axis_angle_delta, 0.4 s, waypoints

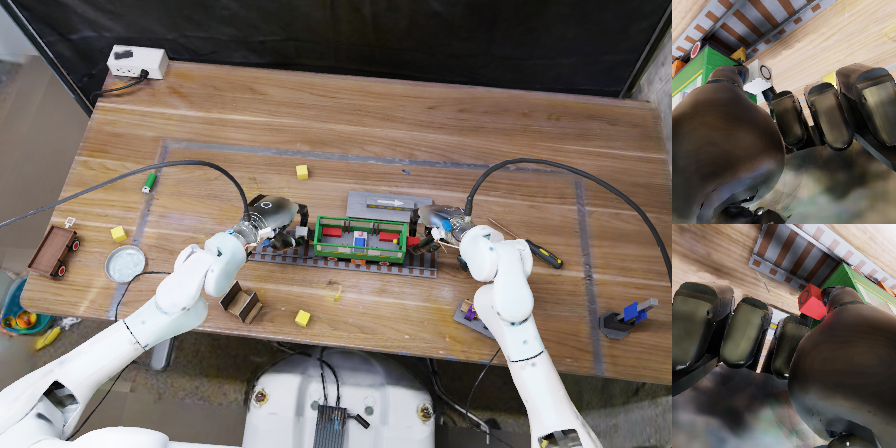R 507 -118 95, -7 53 -85, -99 9 14, 17, tips 37 -144 241, 38 -171 241, 32 -137 144, 51 -142 133, 63 -144 118. L 510 116 91, 8 -34 -94, 100 6 6, 17, tips -39 152 232, -40 179 233, -17 148 143, 1 156 132, 19 161 122. Camera 32 1 1135, 43 4 -90, 9 -100 0

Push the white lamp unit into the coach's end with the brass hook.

right position: 0.0 -0.1 0.0; rotation: -0.59 -0.73 0.34 0.1; gripper: 0.0
left position: -0.1 -1.4 0.0; rotation: -0.58 0.28 -0.77 0.2; gripper: 0.0; thumb: 0.0 0.0 0.0; index: 0.0 0.0 0.0
